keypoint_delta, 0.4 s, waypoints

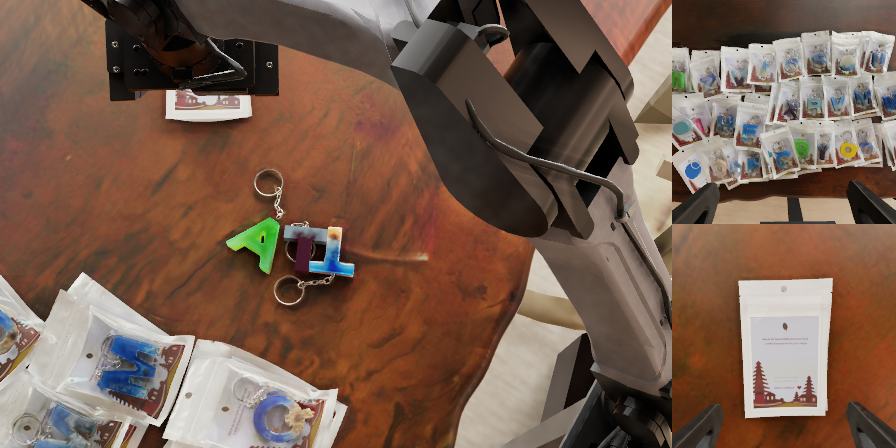R -123 710 391, -4 96 29, 100 3 4, 92. L -256 453 -174, -38 89 26, 53 -2 85, 92. Camera 758, 0 94 33, 100 0 0

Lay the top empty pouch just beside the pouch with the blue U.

R501529506497499500497501501
